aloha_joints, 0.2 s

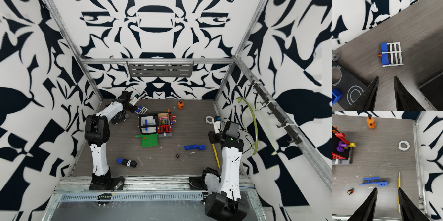R joints -23 52 53 -55 -16 -22, 237 -350 208, 62 3 -79, 7 -100 1, 43. L joints -9 122 99 -34 4 23, 532 204 109, 52 -15 -84, -50 -85 -16, 35. Camera -129 -46 891, 63 -2 -77, -1 -100 1
[-0.159, 2.136, 1.737, -0.601, 0.064, 0.395, 0.39, -0.398, 0.903, 0.917, -0.965, -0.282, -0.376, 0.47]

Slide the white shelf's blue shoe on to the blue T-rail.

[-0.177, 2.266, 1.845, -0.599, -0.017, 0.297, 0.40, -0.398, 0.903, 0.917, -0.965, -0.282, -0.376, 0.47]
